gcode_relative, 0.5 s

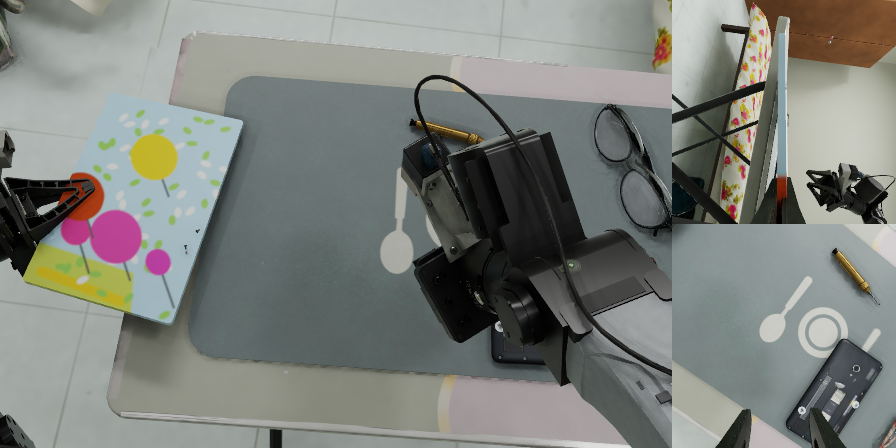R 265 -61 117, 31 27 -91, 72 -70 4, 41. L 284 306 22, 70 -71 -7, 15 5 99, 5. Camera -1 -23 860, 35 9 -93, 25 -97 0

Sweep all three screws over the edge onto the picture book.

T1 G91 G1 X-0.6 Y-6.2 Z1.5 A-0.3 B1.2 C0.6 S41.7
T2 G91 G1 X-5.5 Y-21.4 Z-20.7 A4.0 B-4.4 C-3.4 S0.0
